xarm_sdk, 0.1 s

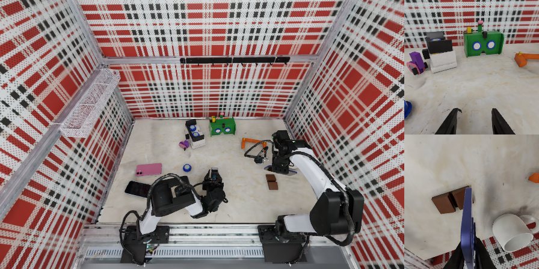R 270 -324 140, 18 -20 -96, 95 -23 22, 10. L 272 -5 86, 99 -9 -14, -9 -100 -2, 42. Camera -122 51 885, 63 0 -77, 0 -100 0
right.set_servo_cartesian([269.5, -323.8, 140.0, 167.1, 8.3, 74.2])
right.set_gripper_position(87)
left.set_servo_cartesian([272.3, -5.0, 86.3, -173.1, -82.2, -11.9])
left.set_gripper_position(366)

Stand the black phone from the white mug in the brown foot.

right.set_servo_cartesian([252.5, -310.6, 130.7, 178.7, 14.9, 88.8])
right.set_gripper_position(0)
left.set_servo_cartesian([272.3, -5.0, 86.2, -173.0, -82.1, -12.1])
left.set_gripper_position(367)
